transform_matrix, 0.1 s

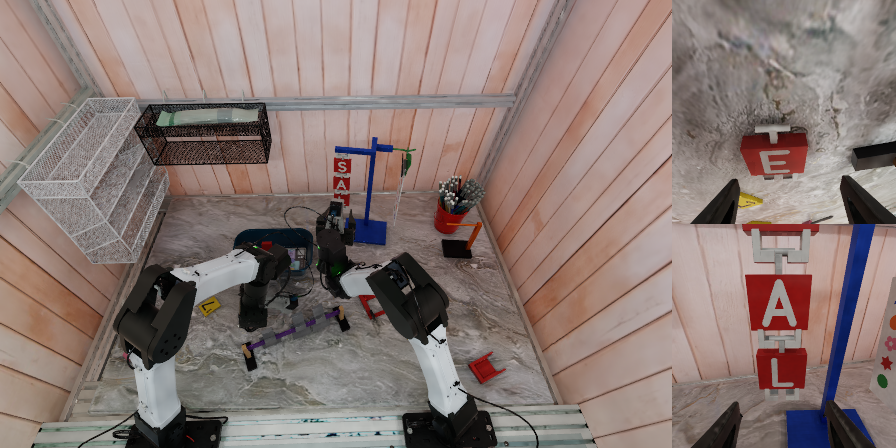R 519 -80 176, 98 -19 -1, -19 -98 0, 60. L 276 168 38, -7 27 -96, -99 -14 3, 71. Camera -114 -51 893, 64 -2 -77, -3 -100 0
right matrix: 0.006 -0.192 0.981 0.519 0.000 -0.981 -0.192 -0.080 1.000 0.001 -0.005 0.176; gripper: 0.060
left matrix: 0.124 -0.990 -0.069 0.276 -0.953 -0.138 0.268 0.168 -0.275 0.032 -0.961 0.038; gripper: 0.071

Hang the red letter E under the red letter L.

right matrix: 0.008 -0.191 0.981 0.519 0.002 -0.982 -0.191 -0.080 1.000 0.003 -0.008 0.175
left matrix: 0.131 -0.990 -0.044 0.284 -0.956 -0.138 0.258 0.168 -0.262 0.008 -0.965 0.027; gripper: 0.072
